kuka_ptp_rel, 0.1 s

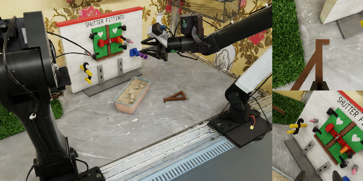R joints 22 66 29 26 -22 -40, 312 -97 220, 67 71 -19, 67 -48 57, 36. L joints -10 79 49 -28 10 -3, 334 228 116, 50 -24 -83, -19 -97 17, 9. Camera -355 291 545, 73 -39 -56, -47 -88 0

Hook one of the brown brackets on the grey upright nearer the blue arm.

R: PTP_REL {A1 -0.97, A2 -0.19, A3 -0.23, A4 0.00, A5 -3.07, A6 -2.34}
R: GRIP(37.0)
L: PTP_REL {A1 -0.85, A2 -0.14, A3 0.68, A4 -1.17, A5 1.43, A6 0.94}
L: GRIP(0.0)
